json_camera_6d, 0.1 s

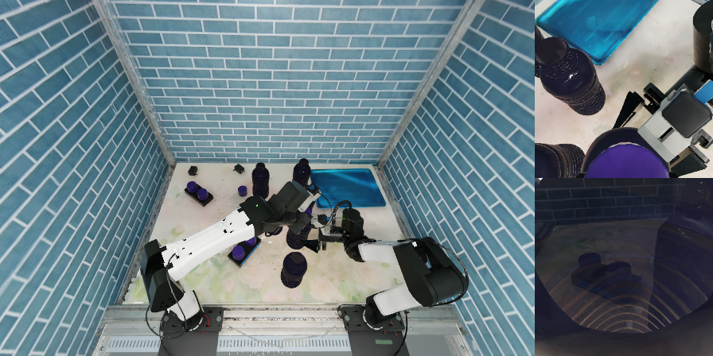R 127 205 814, -98 0 20, 13 -75 65, 74. L 115 119 711, 53 12 84, 63 60 -49, 46. Camera 882, 2 -65 -76
{"right": {"position": [0.127, 0.205, 0.814], "rotation": [-0.146, -0.660, -0.737, 0.134, -0.751, 0.646], "gripper": 0.074}, "left": {"position": [0.115, 0.119, 0.711], "rotation": [0.560, -0.793, -0.239, 0.635, 0.596, -0.491], "gripper": 0.046}}

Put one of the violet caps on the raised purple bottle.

{"right": {"position": [0.128, 0.203, 0.816], "rotation": [-0.146, -0.662, -0.735, 0.134, -0.750, 0.648], "gripper": 0.034}, "left": {"position": [0.115, 0.121, 0.715], "rotation": [0.567, -0.791, -0.230, 0.637, 0.598, -0.487], "gripper": 0.000}}
